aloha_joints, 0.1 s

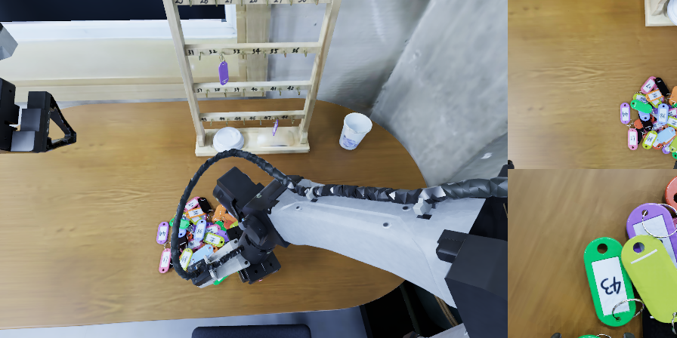R joints 44 101 54 -38 -18 -71, 179 22 14, -15 29 -95, 89 46 -1, 36. L joints 13 76 98 -85 6 12, 269 273 310, 46 0 -89, 0 -100 0, 93. Camera 55 3 548, 56 -2 -83, -2 -100 1
[0.229, 1.332, 1.713, -1.484, 0.113, 0.203, 1.00, 0.775, 1.756, 0.945, -0.664, -0.319, -1.248, 0.39]

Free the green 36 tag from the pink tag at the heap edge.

[0.229, 1.332, 1.713, -1.484, 0.113, 0.203, 1.00, 0.748, 1.746, 0.940, -0.688, -0.314, -1.276, 0.38]
